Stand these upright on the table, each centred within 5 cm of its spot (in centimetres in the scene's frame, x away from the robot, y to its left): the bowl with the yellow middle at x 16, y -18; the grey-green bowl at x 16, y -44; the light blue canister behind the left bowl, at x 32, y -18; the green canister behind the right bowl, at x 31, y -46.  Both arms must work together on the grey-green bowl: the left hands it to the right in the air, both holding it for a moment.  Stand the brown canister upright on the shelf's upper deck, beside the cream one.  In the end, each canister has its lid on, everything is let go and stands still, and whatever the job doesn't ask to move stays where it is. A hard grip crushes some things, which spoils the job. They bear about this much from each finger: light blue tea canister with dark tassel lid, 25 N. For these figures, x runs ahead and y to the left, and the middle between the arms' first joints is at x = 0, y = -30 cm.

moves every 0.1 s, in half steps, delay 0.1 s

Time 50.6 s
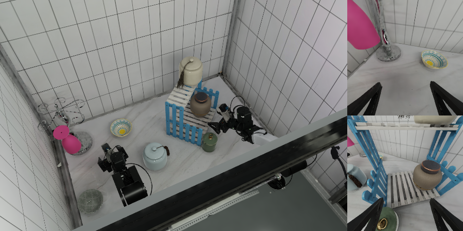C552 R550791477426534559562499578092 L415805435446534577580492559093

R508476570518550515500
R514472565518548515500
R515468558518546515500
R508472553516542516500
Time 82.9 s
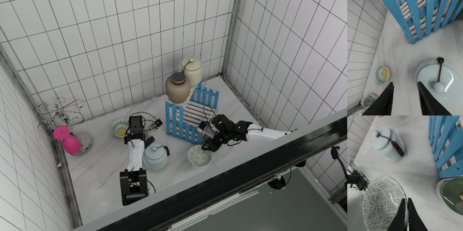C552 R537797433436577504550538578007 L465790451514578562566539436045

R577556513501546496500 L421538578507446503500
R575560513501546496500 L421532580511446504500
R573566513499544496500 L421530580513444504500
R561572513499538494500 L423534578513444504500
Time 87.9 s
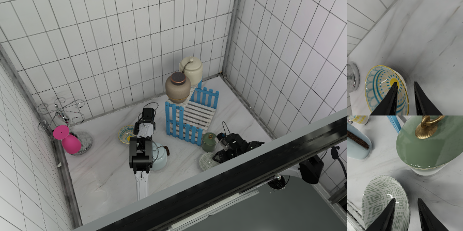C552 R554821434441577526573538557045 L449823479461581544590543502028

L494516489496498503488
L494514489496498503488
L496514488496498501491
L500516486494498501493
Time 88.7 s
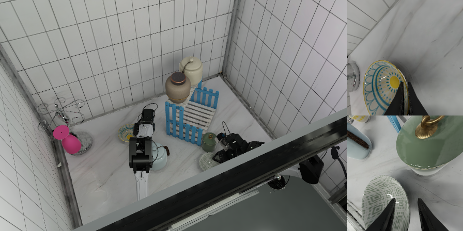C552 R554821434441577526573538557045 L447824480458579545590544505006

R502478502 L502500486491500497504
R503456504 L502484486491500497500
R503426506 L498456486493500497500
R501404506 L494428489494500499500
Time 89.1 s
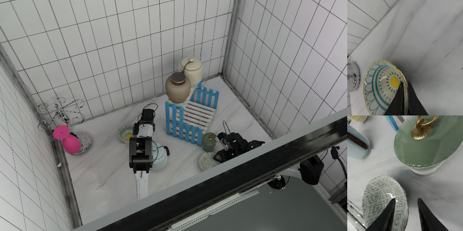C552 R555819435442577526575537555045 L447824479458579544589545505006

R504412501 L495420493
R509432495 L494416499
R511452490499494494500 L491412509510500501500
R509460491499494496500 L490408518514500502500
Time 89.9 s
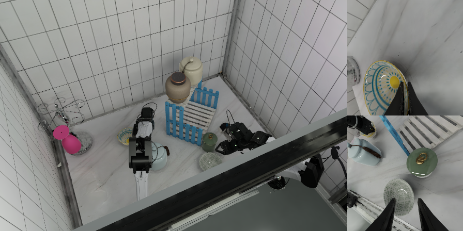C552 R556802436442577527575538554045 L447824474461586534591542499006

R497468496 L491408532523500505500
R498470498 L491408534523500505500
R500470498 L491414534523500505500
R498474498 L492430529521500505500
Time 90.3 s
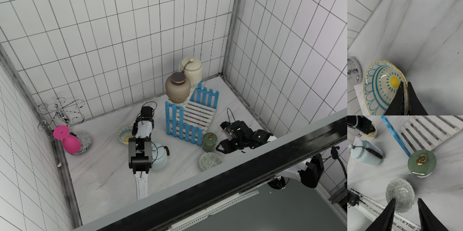C552 R556799436442577527575538555045 L447819475461585536591542500006

R498480498 L492460517513500504500
R497486496 L493490509
R497488496 L494508503
R496486499 L496512501
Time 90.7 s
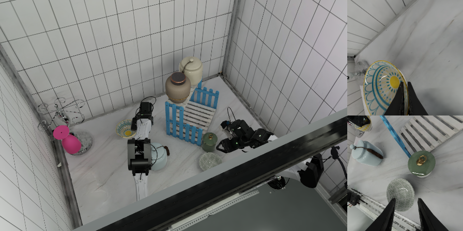C552 R556798436442577526575537554045 L447811478460581543591542503006

R496486499 L496512503
R496486499 L498512502
R498492498 L500514500
R498496498 L500514500
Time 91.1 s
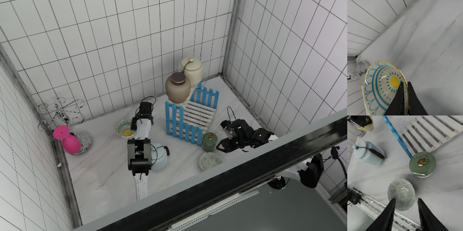C552 R556796436441577526574537556045 L446810478459581543590544504006

L502514498
L502514498
L502514498
L502512498
L502508498
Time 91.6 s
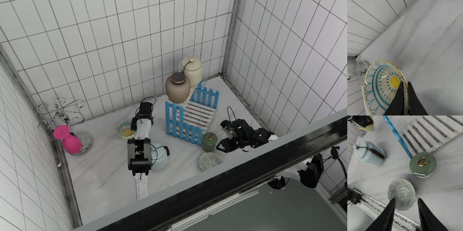C552 R556796436441577526574537556045 L446811478459581543590544503006

hold
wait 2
L503490479
L506480459
L508466434
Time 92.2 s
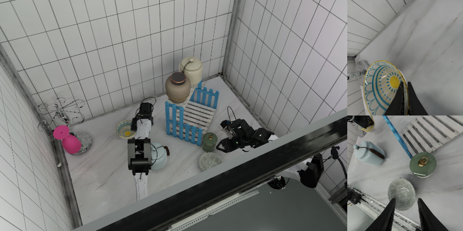C552 R556796436441577526574537556045 L446813477459581541590544503006

L511438422
L511410424510498501500
L511406424512498500500
L514420417508498499500
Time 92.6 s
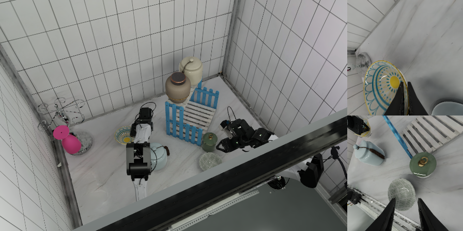C552 R556796436441577526574537556045 L446809466459582540590544502006

L517438411
L521448408
L522452406
L524450403
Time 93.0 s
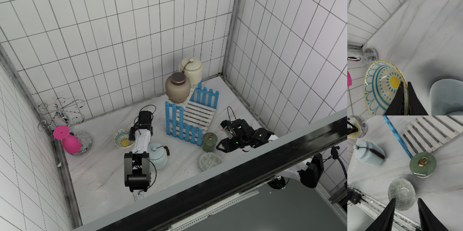C552 R556796436441577526574537556045 L448800454459581542590544503006

L524452403
L526458403
L530466401
L534476400
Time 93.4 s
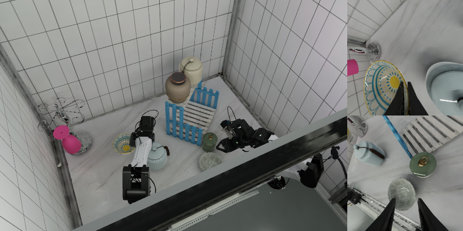C552 R556796436441577526574537556045 L451793441459581543590544503006

L538482399
L542490401
L544496400
L546508404498494500500
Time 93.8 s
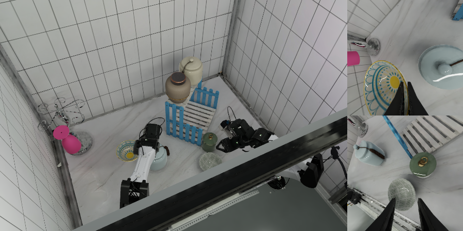C552 R556796436441576526574537556045 L458789428460581544590543502006

L547516406498492500500
L547520410496492501500
L546524414496490503500
L547526418498488502500
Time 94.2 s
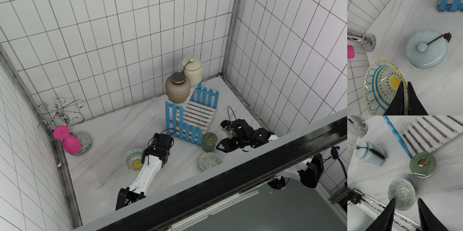C552 R556796436441576526574538556045 L469791417462581545590543499006

L545530419498488502500
L543532425498486502500
L542532431499486504500
L544538443499486506500
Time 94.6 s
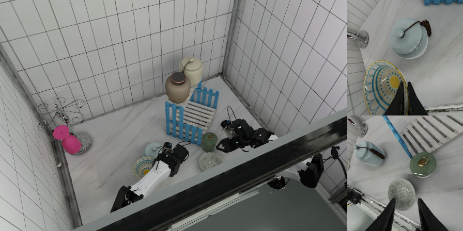C552 R556796436441576526574538556045 L481795408464581546591541499006

L545546451497486509500
L543550465497486509500
L541550480497486509500
L542548496499486508500
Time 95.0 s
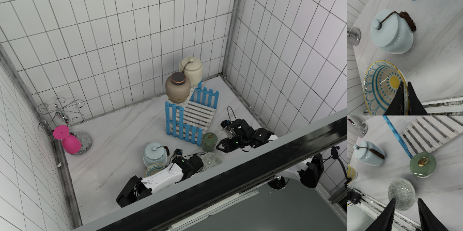C552 R556796436441576526574538556045 L493803403463582544591541499006

L548544507503490506500
L531524507505492503500
L521526503505494503500
L512528500503494504500
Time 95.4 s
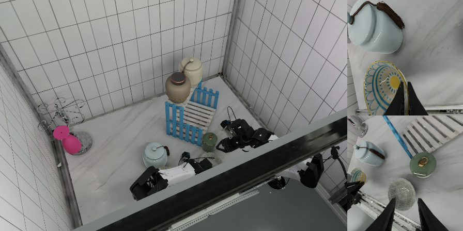C552 R556796436441576526574538556045 L501811405461582543591542502006

L508526497501496508500
L501528494499498508500
L493524491499498508500
L489524492499498508500
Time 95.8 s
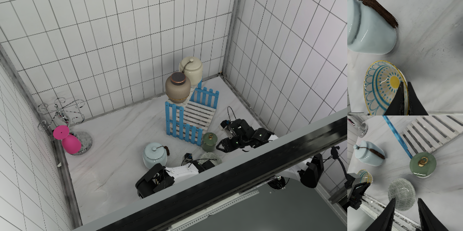C552 R556796436441576526574538556045 L505816406462582544591541504006

L482522487498498510500
L475522481496498513500
L473522480496500513500
L472522478496500513500
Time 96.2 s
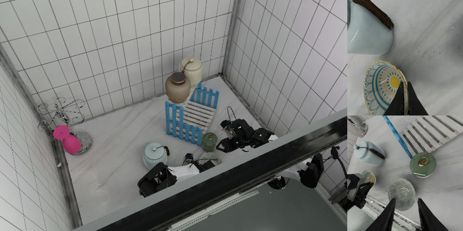C552 R556796436441576526574538556045 L506819408464582545592538505006

L472524478494500515500
L473522480494500515500
L473518480494500515500
L470512478494500515500
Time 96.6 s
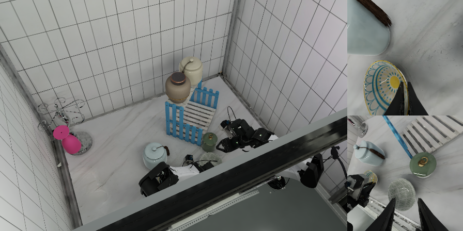C552 R556796436441576526574538556045 L507822408464582545592538505006

L470508478494500515500
L470506478494500515500
L470506478494500515500
L470506476494500515500
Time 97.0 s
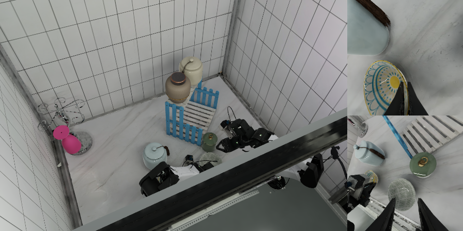C552 R556796436441576526574538556045 L507823408464582545592538505006

L468506476494500515500
L472506478494498513500
L477502483493498509500
L486500488495498507500
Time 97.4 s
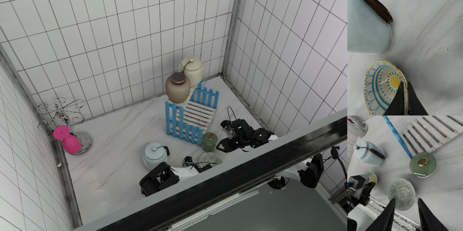C552 R556796436441576526574538556045 L504823406461580545591542504006

L493500493
L497500496
hold
hold
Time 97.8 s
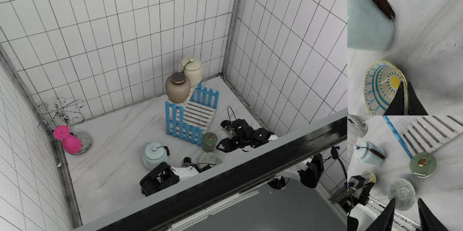C552 R556796436441576526574538556045 L503824405458580543590544504006

hold
hold
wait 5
L502498502500500498540
L502498502500500498540
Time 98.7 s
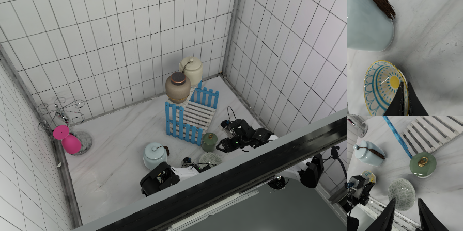C552 R556796436441576526574538556045 L503824405458580543589545504014

L504498501500500498524
L505500503
L504500501
hold
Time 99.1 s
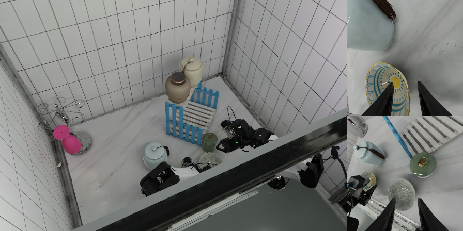C552 R556796436441576526574538556045 L503823405458580543589545504045

L504484501
L506466501
L508434501
L508410497
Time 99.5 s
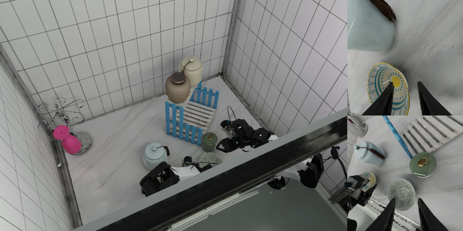C552 R556796436441576526574538556045 L504821406458580543589545504045

L505394495
L501392490
L494412487
L489430483495500505500
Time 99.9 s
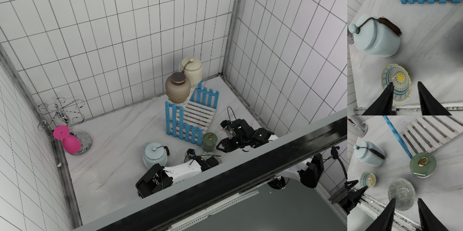C552 R556796436441576526574538556045 L507806407460580545590542505045

L487458482495498505500
L487476484
L490488487
L495490491
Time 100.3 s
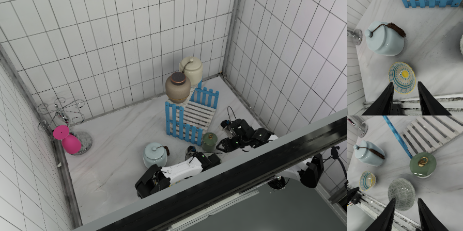C552 R556796436441576526574538556045 L506800406458580543589546503045

L497490494
L499492494
L499492496503498495500
L502494498
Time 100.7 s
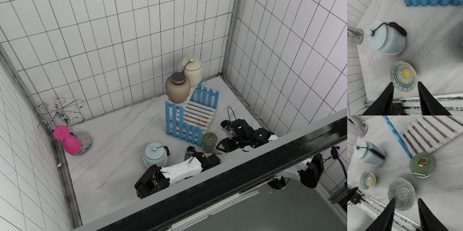C552 R556796436441576526574538556045 L506799406457580543589546504045

hold
hold
hold
hold
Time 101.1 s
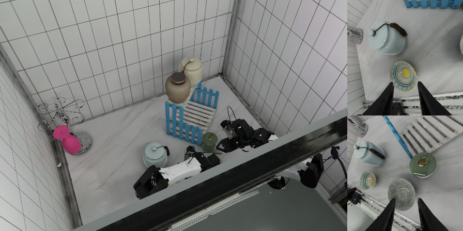C552 R556796436441576526574538556045 L506798405458580543590544505045

hold
hold
hold
hold
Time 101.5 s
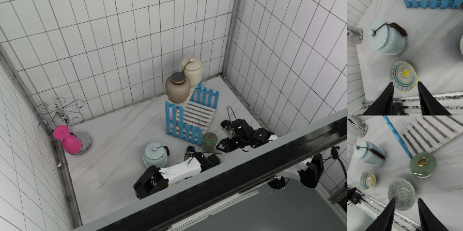C552 R556796436441576526574538556045 L506798405458580543590544505045

hold
hold
hold
hold
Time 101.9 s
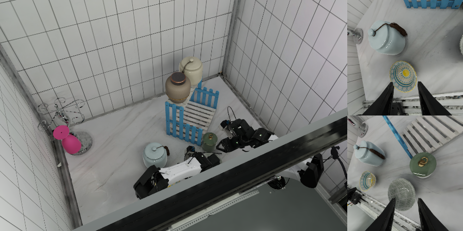C552 R556796436441576526574538556045 L506798405458580543590544505045

hold
hold
hold
hold
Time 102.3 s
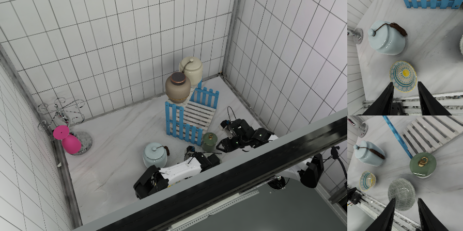C552 R556796436441576526574538556045 L506798405458580543590544505045

done
